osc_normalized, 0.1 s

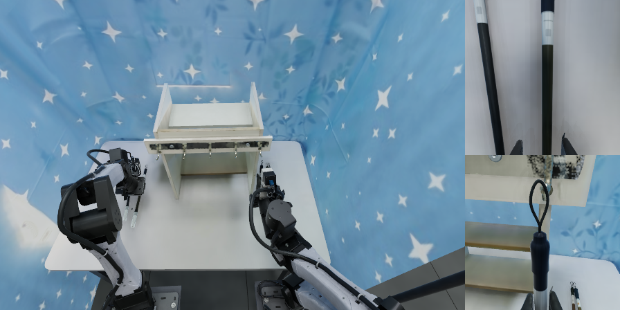R 305 -142 238, 100 8 -1, 8 -100 3, 10. L 400 330 31, 29 3 -96, 1 -100 -3, 28. Camera -120 -27 849, 65 -4 -76, -5 -100 1

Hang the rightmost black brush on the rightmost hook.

[0.013, -0.003, -0.009, -0.005, 0.012, -0.002, 1.00, 0.005, 0.000, -0.021, -0.006, 0.014, -0.007, 0.39]
